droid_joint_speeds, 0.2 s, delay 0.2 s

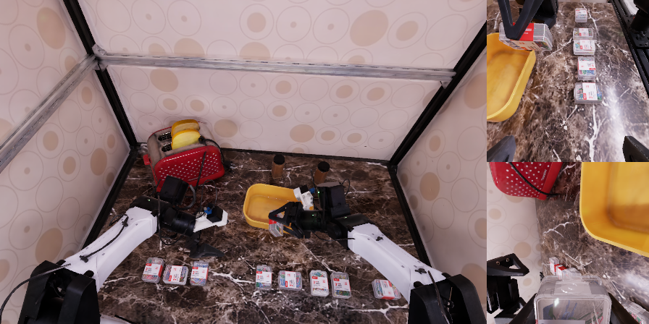R joints 20 92 60 -15 -44 47, 337 -57 158, 23 82 -53, -5 -53 -84, 49. L joints -14 86 60 -45 55 66, 262 100 173, 0 -85 -53, -100 0 1, 93. Camera -44 24 859, 65 4 -76, 8 -100 2

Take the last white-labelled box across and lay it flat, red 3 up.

[0.19, 0.23, -0.54, 1.93, 0.08, 1.04, 0.95, -0.14, 0.39, -0.71, 2.00, 0.09, -1.56, 0.00]
